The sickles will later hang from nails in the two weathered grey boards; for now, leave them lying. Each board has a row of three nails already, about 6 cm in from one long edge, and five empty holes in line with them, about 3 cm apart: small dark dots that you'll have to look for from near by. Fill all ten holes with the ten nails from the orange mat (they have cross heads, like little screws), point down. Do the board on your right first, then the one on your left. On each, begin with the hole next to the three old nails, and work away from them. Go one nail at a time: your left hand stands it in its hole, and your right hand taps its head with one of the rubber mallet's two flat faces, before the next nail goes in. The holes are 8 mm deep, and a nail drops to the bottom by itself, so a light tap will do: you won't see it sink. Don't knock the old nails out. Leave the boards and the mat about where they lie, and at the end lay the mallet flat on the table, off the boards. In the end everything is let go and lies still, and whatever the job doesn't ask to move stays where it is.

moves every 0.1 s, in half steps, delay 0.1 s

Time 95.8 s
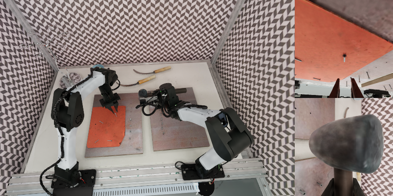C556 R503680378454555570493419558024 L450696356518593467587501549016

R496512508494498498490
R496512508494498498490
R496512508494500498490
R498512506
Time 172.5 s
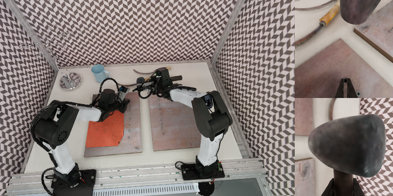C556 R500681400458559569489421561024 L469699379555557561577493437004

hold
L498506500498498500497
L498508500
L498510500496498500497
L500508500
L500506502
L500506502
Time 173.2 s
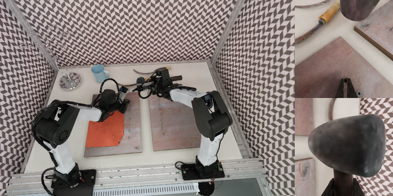C556 R500681400458559569489421561024 L469700379555558561577493437004

L498508502
L500510500
L500512500
L500512500494498500497
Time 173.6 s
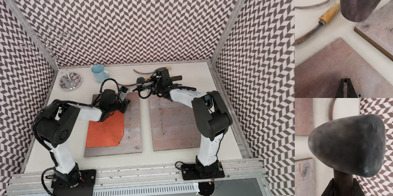C556 R500681400458559569489421561024 L469701379555557561577493437004

L500510500
L500508502
L500506500
L500504500
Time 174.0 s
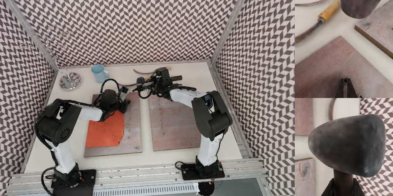C556 R500681400458559569489421561024 L469702379555558560577493437004

hold
hold
L500502500498498500514
L500502500498498500510
L498502500498498500506
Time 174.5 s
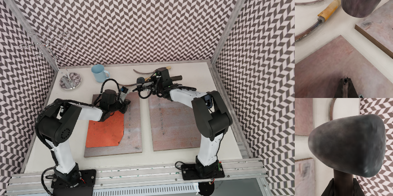C556 R500681400458559569489421561024 L469702379555558560578492437015

hold
L498502500
hold
hold
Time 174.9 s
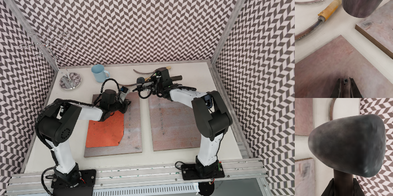C556 R500681400458559569489421561024 L469702379554559560578491438013

hold
hold
L488476491
L479454481
L455426449497502510500
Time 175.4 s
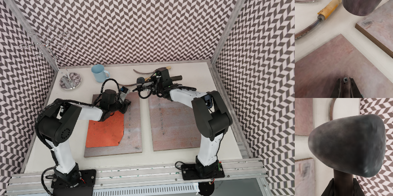C556 R500681400458559569489421561024 L469702378554560559578491438013

L430404422495506518500
R477500487500494500490 L413410405491508524500
R453502473500488498490 L410434395486512529500
R424504454500482498490 L427480400478512527500
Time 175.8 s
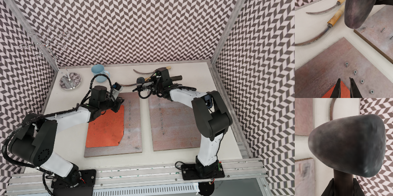C556 R499681400458559569489421561024 L458681370550561561578498438013

R397504436500474498490 L445508407475514525500
R405506439500476500490 L468526432479512517500
R427506450500480500490 L483524451483510511500
R463532474494490496490 L492514469492508504500
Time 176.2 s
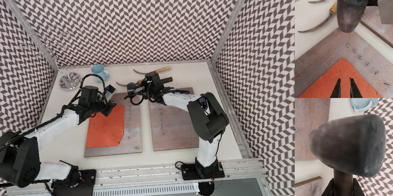C556 R483681389449559562480422559024 L451682361545571554577500436013

R486556491490496493490 L495504478496506502500
R498578498487500489490 L499500484
R502584496487500489490 L499498484
R502578496487500489490 L499498488
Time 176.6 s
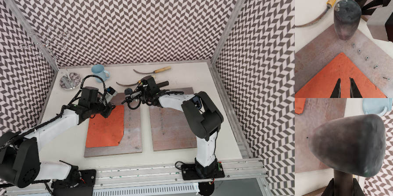C556 R482692388451566557476427564024 L451682360545573552576500435013

R504572496488500491490 L500498492
R508568492489498489490
R511566491487498487490
R511506489496498492490
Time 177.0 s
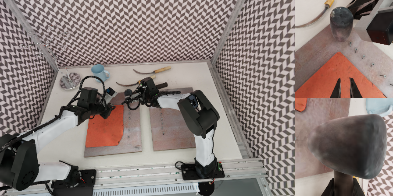C556 R480693389449564558478425563024 L451682359546572551575499434013

R508446492506500498490
R508424492510500501490
R508402494514500505490
R504410498516498507490
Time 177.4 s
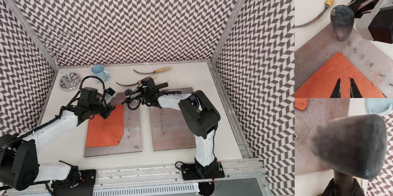C556 R481689389450563559479425563024 L451682359546572551575499434013

R504432500512498505490
R502458498508498502490
R502472498
R500472496
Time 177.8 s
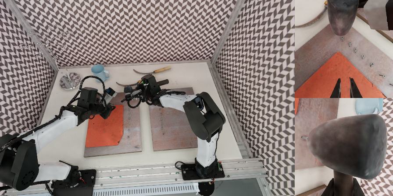C556 R481684389448560561480423560024 L451682359546572551575499434013

R502472498
R500472496
R500474498
R500484500
hold
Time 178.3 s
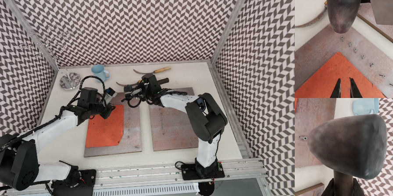C556 R481680389447558562480421558024 L451682359546572551575499434013

R500506500
R500506498
R498506498
R500506500
R500506500
R500506500
R498506500
R500504500
R500504500
R520494507490512497490
R537482514482526497490
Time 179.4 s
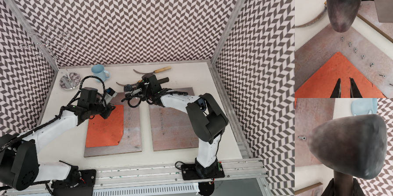C556 R482680388448559562480421558024 L451682359546572551575499434013

R571460524468548498490
R596432539462570500490
R614426540456584504490
R623442527452592507490
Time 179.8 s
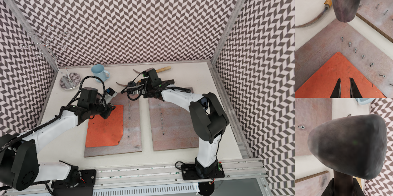C556 R491675394463570561495433574024 L451682359546572551575499434013

R622478503443596509490
R617510482437596511490
R604532476435596516490
R594546475437598521490
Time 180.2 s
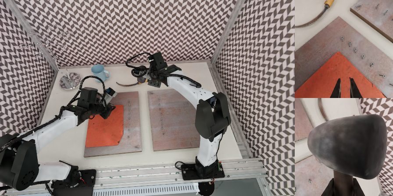C556 R506666397482580557535451580024 L451682359546572551575499434013

R580550474438598527490
R568542474444598531490
R555534479450598537490
R545528482456598542490
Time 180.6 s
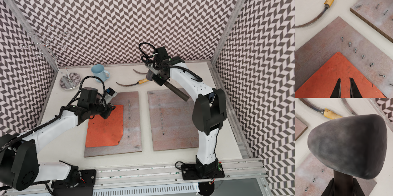C556 R516670396491590543574477563024 L451682359546572551575499434013

R534526494461598546490
R528528502465598548490
R523528515471596552490
R521528525477596555490
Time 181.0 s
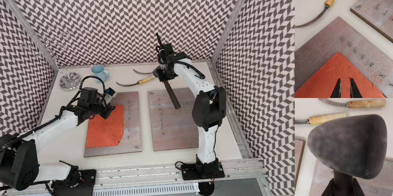C556 R521671398487592537597504524024 L451682359546572551575499434013

R522524541485596557490
R523522557495596558490
R534528570503594558490
R544532579507594556490
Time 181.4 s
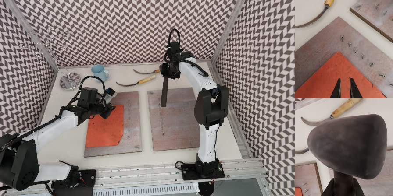C556 R525672406481588544593530479024 L451682359546572551575499434013

R557530589515594555490
R562524602525594553490
R578546610533594550490
R592566613540594544490
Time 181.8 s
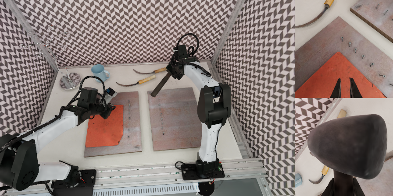C556 R534677417483579560565554447024 L451682359546572551575499434013

R596590609540586536490
R596598605540578530490
R567586588533556522490
R542566572527536514490
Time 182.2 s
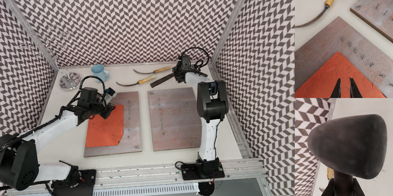C556 R547696429498570572535568435024 L451682359546572551575499434013

R521544555522520507490
R512536543520514503490
R510526533516510503490
R511524525512510501490
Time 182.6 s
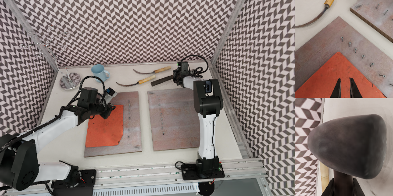C556 R548704434500565576529573438024 L451682359546572551575499434013

R511516519508508500490
R511510515506508498490
R511508513506508498490
R511508511506508498490
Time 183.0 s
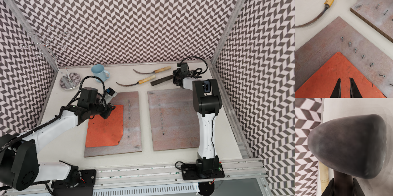C556 R548705435499564577528574439024 L451682359546572551575499434013

R511510511504508498490
R512512509504508498490
R510512507502506498490
R508506504
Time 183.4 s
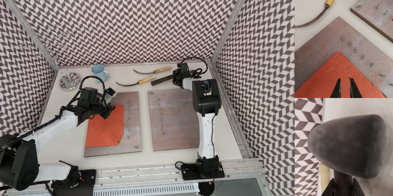C556 R549706436501562578527575440024 L451682359546572551575499434013

R506500504
R504500502
hold
hold
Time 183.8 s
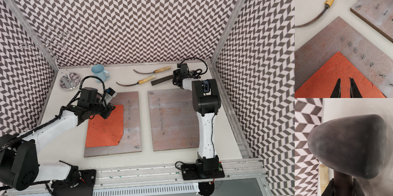C556 R549706436502562578527575440024 L451682359546572551575499434013

R502500500500500500514
R502500500500500500513
R502500500500500500511
R501516490492500500500
R501516490492500500500
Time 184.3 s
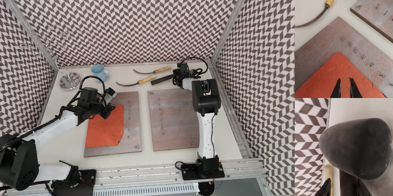C556 R549704438502559581526577442036 L451682359546572551575499434013

R501516490492500500500
R501514490492500500500
R501514490492500500500
R501504478492500500500
R500492466494500500500
R499466452
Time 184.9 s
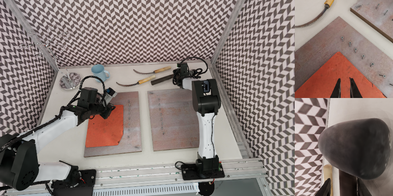C556 R549705437503560580527576441036 L451682359546572551575499434013

R497436442
R495406452
R494396458
R494426462
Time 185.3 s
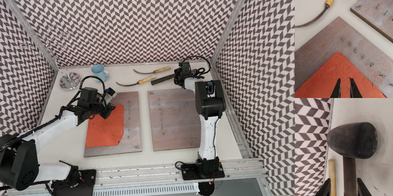C556 R550692432503559581526578442036 L451682359546572551575499434013

R494462460492498500500
R494500464488498499500
R494518468486498499500
R494518472488498499500
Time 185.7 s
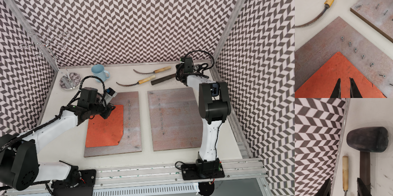C556 R550686430504559581526578443036 L451682359546572551575499434013

R491512475490498499500
R491508477492498500500
R493506480494498500500
R493502482
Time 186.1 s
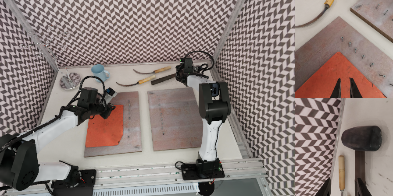C556 R551688428504561579526576440036 L451682359546572551575499434013

R493496490
R492494496
R494496500
hold
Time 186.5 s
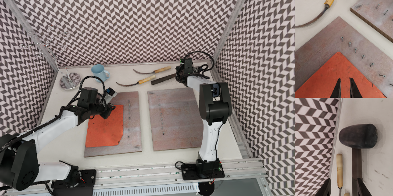C556 R550687427503562579526575440036 L451682359546572551575499434013

hold
hold
hold
hold
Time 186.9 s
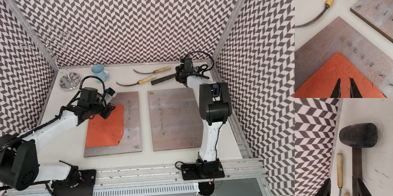C556 R550687427503562579526575440036 L451682359546572551575499434013

hold
hold
hold
hold
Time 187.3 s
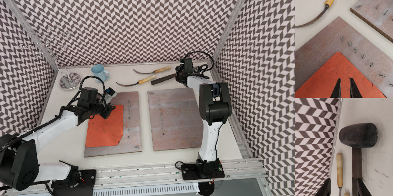C556 R550687427503562579526575440036 L451682359546572551575499434013

hold
hold
hold
hold
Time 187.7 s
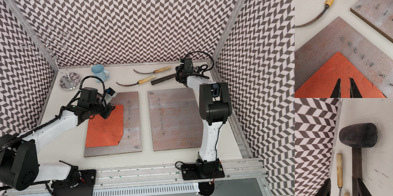C556 R550687427503562579526575440036 L451682359546572551575499434013

done
